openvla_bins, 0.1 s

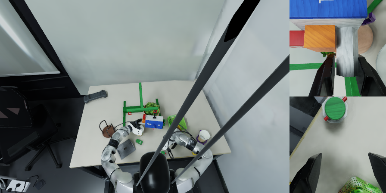R 166 336 932, -13 66 74, -68 -61 42, 65. L -25 187 987, 68 -33 65, -4 87 49, 24. Camera 1023, -1 -62 -78

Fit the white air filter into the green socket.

125 132 126 125 126 127 206 128 128 128 128 128 128 0
